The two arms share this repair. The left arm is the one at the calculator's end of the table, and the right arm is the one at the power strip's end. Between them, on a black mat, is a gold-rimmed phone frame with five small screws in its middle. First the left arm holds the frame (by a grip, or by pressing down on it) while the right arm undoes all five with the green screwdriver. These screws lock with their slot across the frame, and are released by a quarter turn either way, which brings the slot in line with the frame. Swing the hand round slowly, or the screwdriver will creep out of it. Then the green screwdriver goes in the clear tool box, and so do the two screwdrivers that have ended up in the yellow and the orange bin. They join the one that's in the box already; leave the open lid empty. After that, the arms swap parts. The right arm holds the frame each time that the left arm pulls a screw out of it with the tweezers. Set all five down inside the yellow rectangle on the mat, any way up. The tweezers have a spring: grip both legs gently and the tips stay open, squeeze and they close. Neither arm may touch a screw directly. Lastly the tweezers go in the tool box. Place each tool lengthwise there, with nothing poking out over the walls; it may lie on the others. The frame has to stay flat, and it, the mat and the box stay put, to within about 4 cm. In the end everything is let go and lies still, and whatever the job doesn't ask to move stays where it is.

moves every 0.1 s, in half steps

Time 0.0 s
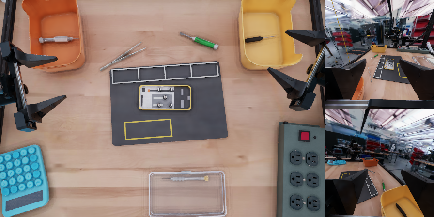C579 R556625304410497543544486589080 L447632291596508527527505404080

R496502503488502501460 L511508501498502504460
R492502507476504499460 L521514499498504508460
R484502514449508500466 L541528498497508514460
R478506523429512499486 L557540497497512521472
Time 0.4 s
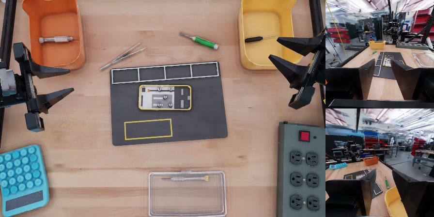C579 R554626306412508547547507588036 L453637291596517523523505403031

R473508524418514500495 L568540498496514522484
R473510524416516499500 L571540497495514524494
R473512523416522499500 L572544499494514526500
R473516523416526499500 L572546499494514526500
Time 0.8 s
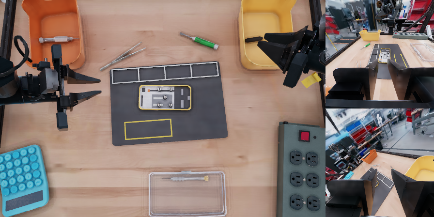C579 R549628311419536546558553562033 L466647290592536513512504401021

R473520523420534501500 L572544499495514524500
R473522523423542498500 L571542497495514524500
R473524523424544496500 L570542498495514524500
R475524523426546497500 L570542498495514524500
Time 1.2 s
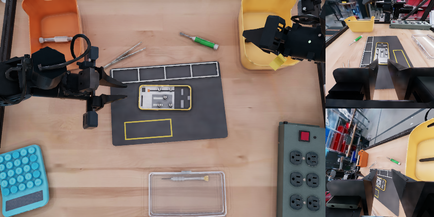C579 R544634316433562542570571508033 L479657290585552502502501400021

R476528522431550495500 L552532499496510518500
R474530521434554494500 L534520499497506510500
R476532522439562493500 L516508499
R476536522442566492500 L508500502
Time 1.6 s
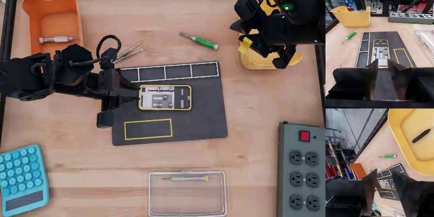C579 R539640320452581533564558450033 L485661290582558498499499400021

R474536521444568491500 L504498500
R476536522445568489500
R479538521452570485500
R479542521457574483500
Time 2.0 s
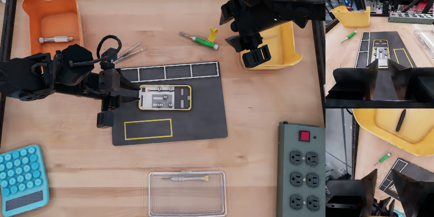C579 R534648324474594521532529410033 L485661290582558498499499400021

R477544520462576482500
R477546520466578479500
R476544522468576478500
R478542518470572479500
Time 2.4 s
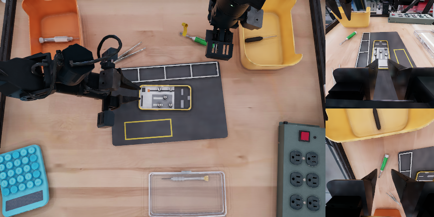C579 R531656328495599510488509401033 L485661290582558498499499400021

R484530514478554485500
R489522508485536490500
R494510504493516496500
hold
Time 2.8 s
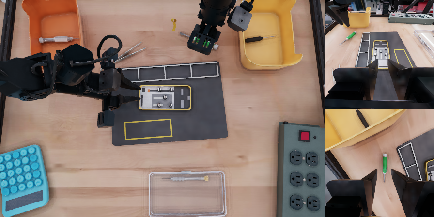C579 R528661330504600499461501408033 L485661290582558498499499400021

hold
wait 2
R498510499 L504508502
R494520499500498500500 L508516502
R490540497497496501500 L517532502
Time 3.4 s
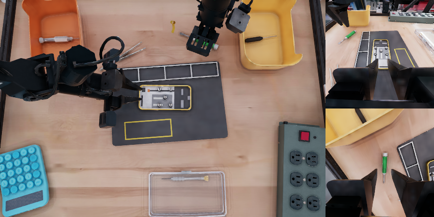C579 R527663329504600499461501408033 L486663290581558498499499400021

R488554497 L523542502
R490552497 L517540502502500501500
R496542500 L511532501
R499526502 L504524502
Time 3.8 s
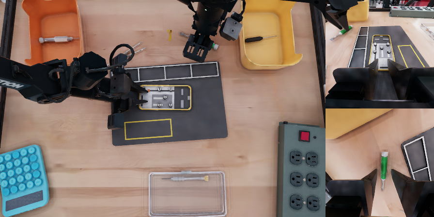C579 R526672329503600498463499407033 L489671290581558498498500400021

R500518500 L500522500
R502508501 L498514499
R503504499 L497510501
R500500500500498500467 L496508500
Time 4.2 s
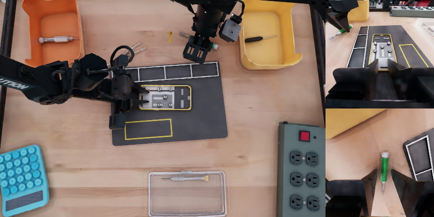C579 R526674329504600498463499407027 L490672290582557499498500400021

R501500498500498500467 L496506500
R500500500500500500480 L496506498
R500500500500502500487 L496506500
R500500500500500500487 L496506500
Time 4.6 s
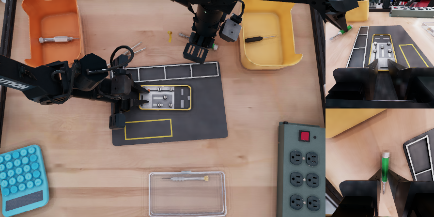C579 R526674329503600498463499407013 L490672290582557499498500400021

R500500500500500500487 L496506500
L496506500
L496506498
L496506498
L496506500
L496506500
L496506498
L496506498
L496506500
L496506500
L496506498
L496504498
L496506500
R498496499 L496506500
R496492500 L496506498
R484488501 L496506498
R473488500500496500490 L496506500
R461492499500494500490 L496506500
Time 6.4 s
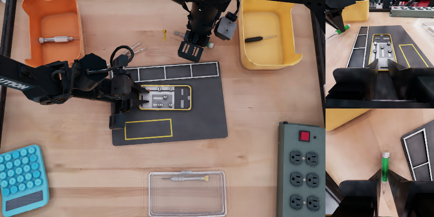C579 R523672329503600499464500407014 L490672290582557499498500400021

R455498500500492500490 L496506498
R467506499 L496506498
R479512501 L496506500
R493512501 L496506500
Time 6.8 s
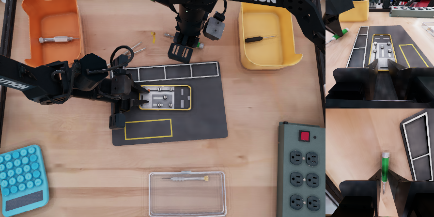C579 R516673329503600498467499405014 L490672290582557499498500400021

R497508501 L496506498
L496506498
L495506497
R500500500500498500514 L496506500
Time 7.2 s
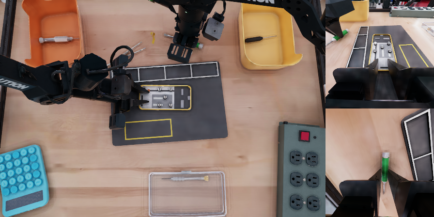C579 R516674329503600498467499405014 L490672290582557499498500400021

R500500500500498500509 L496506500
R500500500500500500507 L496506500
L496508498
L496506498
L496504500
R500498500501500507500 L496506500
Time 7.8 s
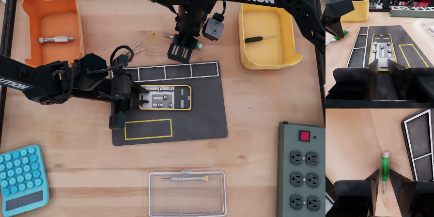C579 R516674329503600498468499405022 L490672290582557499498500400021

R500498500504500515500 L496506500
R500498500510500529500 L496506498
R499498502514500540500 L496506498
R497500501515500543500 L496506498
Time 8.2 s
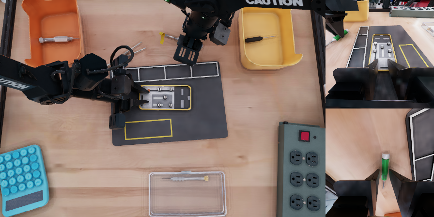C579 R516674329481598506468499405022 L490672290582557499498500400021

R497502501514500540500 L494508499
R497500501510500529500 L496506500
R500502500506500519500 L496504500
R500500500503500508500 L496506498
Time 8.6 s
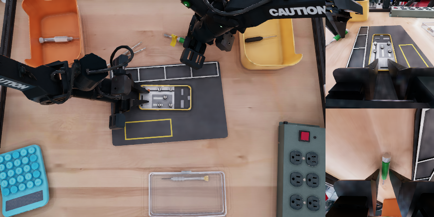C579 R515674329464592512468499405022 L490672290582557499498500400021

L496506498
L496506500
L496506500
R500500500500500500477 L496506498
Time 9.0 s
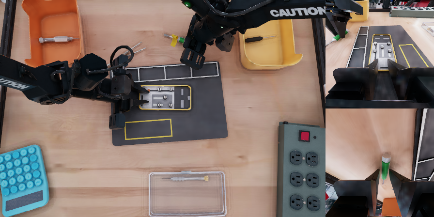C579 R515674329463592512468499405018 L490672290582557499498500400021

R500500500500500500477 L496506498
R500500500500500500487 L496506500
R500500500500500500487 L496506500
R500500500500500500487 L496506498
L496506498
L496506498
L496506500
L496504500
L496506498
L496506498
L496506500
L496506500
L496506498
R500490500 L496506498
R500480500 L496506498
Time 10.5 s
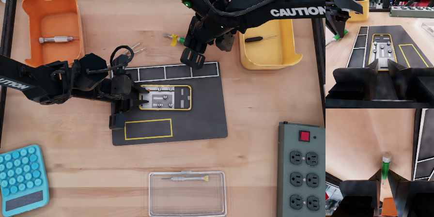C579 R515673329463592512468499405014 L490672290582557499498500400021

R499460497503496499490 L496506500
R500446496504494500490 L496506500
R497450488517480497490 L496506500
R494460479529466494490 L496506498
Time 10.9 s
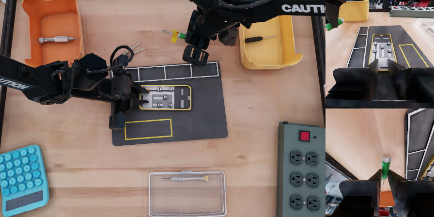C579 R514664328463592515477506403014 L490672290582557499498500400021

R493470470538452490490 L496506498
R494476466541448489490 L496506498
R494480466544448488490 L496506500
R493480465546448489490 L496506500
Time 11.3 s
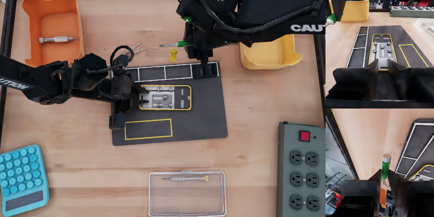C579 R513659321462589526515534407014 L490672290582557499498500400021

R492480467546448487490 L496506498
R493482465545448486490 L496506498
R491482464545450484490 L496504498
R491482464548452483490 L496506500
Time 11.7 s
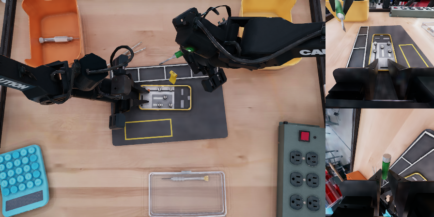C579 R511655314459583538550556433014 L490672290582557499498500400021

R493484465548452483490 L496504500
R493484465548452483490 L496506500
R492486463546454483490 L496506498
R492484463549456482490 L496506498
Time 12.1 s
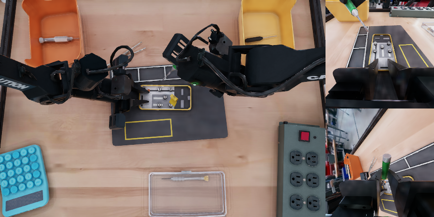C579 R509652307453574549573563475014 L490672290582557499498500400021

R490486462550456480490 L496506500
R490488462553458479490 L496506500
R492488463553460479490 L496506498
R492488463553460479490 L496506498
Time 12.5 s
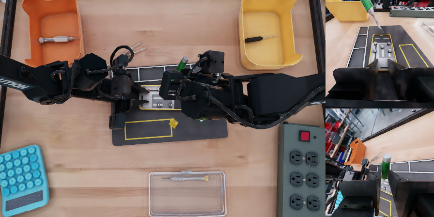C579 R507649300447564557582555515014 L490672290582557499498500400021

R491492460553462477490 L496506498
R489492459556464476490 L496506500
R490494457557468474490 L496506500
R492494458557468474490 L496506498
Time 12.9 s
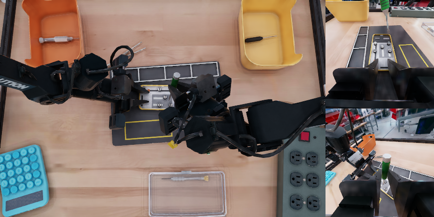C579 R504647290440549564579523557014 L490672290582557499498500400021

R493500465548474479490 L496506498
R493506470539478484490 L496506498
R495514482524488492490 L496506500
R499520493511494496490 L496506500
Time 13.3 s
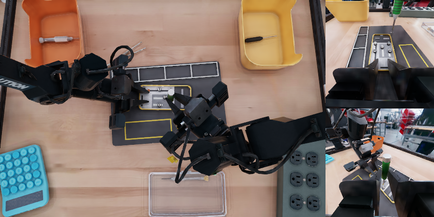C579 R503648285436540565571500570014 L490672290582557499498500400021

R500520500 L496506498
R499514502 L496506498
R500506500 L496506498
L496506500
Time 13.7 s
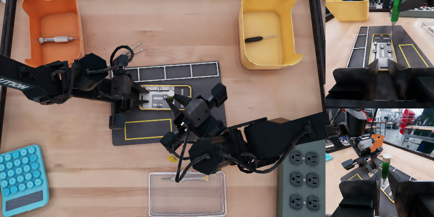C579 R503651285435540565571500570014 L490672290582557499498500400021

L496506500
L496506498
L496506498
L496504500
L496504500
L496504498
L496506498
R500502500 L496506500
R500506500 L496504500
R500510500 L496506498
R500512500503502499490 L498506499
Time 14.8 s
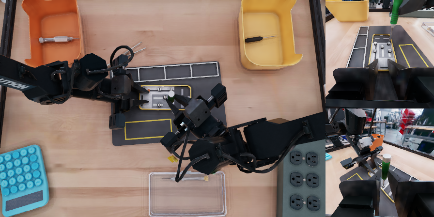C579 R503653285436540565571500570014 L490672290582557499498500400021

R500510500 L496506498
R499510502 L496504498
R500508500 L496504500
R500508500 L496504500
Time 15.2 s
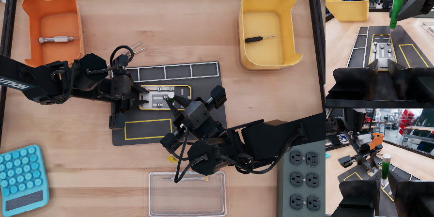C579 R503655285436539566572499570014 L490672290582557499498500400021

R500506500 L496506498
R500504500500492500490 L498506499
R500504500500484500490 L496504500
R500502500500474500490 L496504500
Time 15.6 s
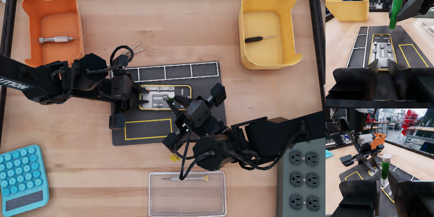C579 R503655286431539562567500574014 L490672290582557499498500400021

R499502497501468498490 L498506499
R499502497503466499490 L498504499
R499502497502466501490 L496504498
R501504498500466500490 L496504498
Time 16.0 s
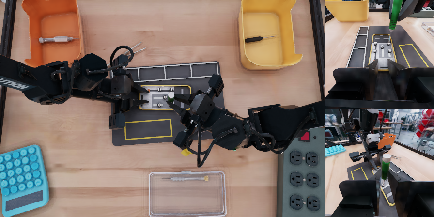C579 R503655285421538547551499586014 L490672290582557499498500400021

R501502498501466498490 L498504499
R499500497503464499490 L497504501
R502502496503464499490 L496506498
R502502496503466499490 L496504498
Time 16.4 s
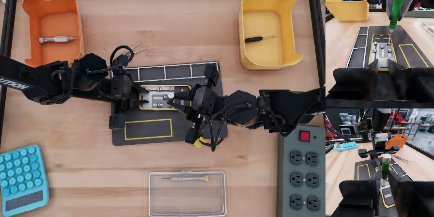C579 R503655285411539524526499597014 L490672290582557499498500400021

R499502497500466500490 L496506498
R501504498501466498490 L496506500
R502502496503464499490 L496506500
R502504496503464499490 L498504499
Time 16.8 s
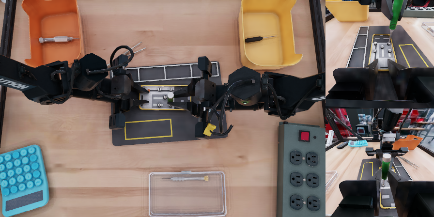C579 R502655285408539503503499600014 L490672290582557499498500400021

R502502496500466500490 L498504499
R501502498501466498490 L496504498
R501502498503466499490 L496504498
R502502496502466501490 L498506499
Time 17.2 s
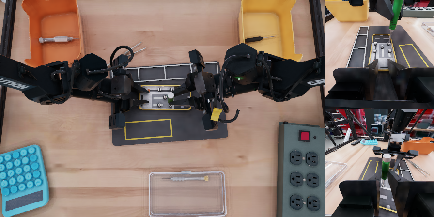C579 R503655284410539481479500598014 L490672290582557499498500400021

R503502499500466500490 L497506501
R501502498501466498490 L496504498
R501502498501466498490 L496506498
R502502496503466499490 L496504498
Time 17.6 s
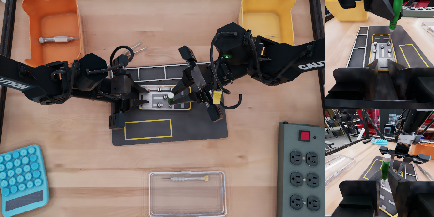C579 R503655284416539463460500592014 L490672290582557499498500400021

R503504499502466501490 L496506500
R504502497500464500490 L496506500
R504502497501464498490 L498504499
R502502496501466498490 L498504499
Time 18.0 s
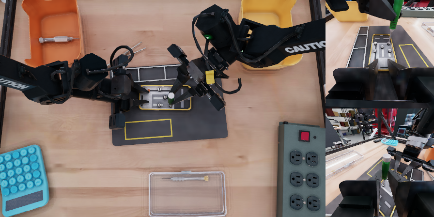C579 R503655283429539441436499577014 L490672290582557499498500400021

R501500498500468500490 L496504498
R503498499500478500490 L496504498
R503494499500486500490 L496506500
R500490500500498500490 L497504501
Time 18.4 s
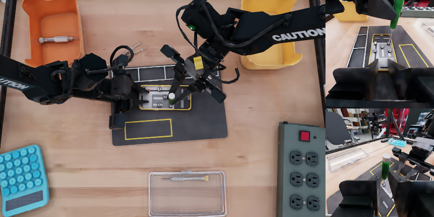C579 R504655283438539432426500568014 L490672290582557499498500400021

R499484502500504500490 L498504499
R499486506500524500490 L498504499
R497492510498538499490 L496504498
R497496512497552501490 L496504498
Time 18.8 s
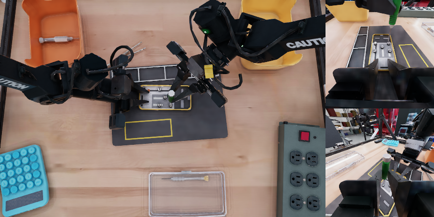C579 R503653284429540442437501578014 L490672290582557499498500400021

R497498514497556501490 L496506500
R498498517497558501490 L497506501
R498498517497558501490 L498504499
R498498517497556501490 L496504498
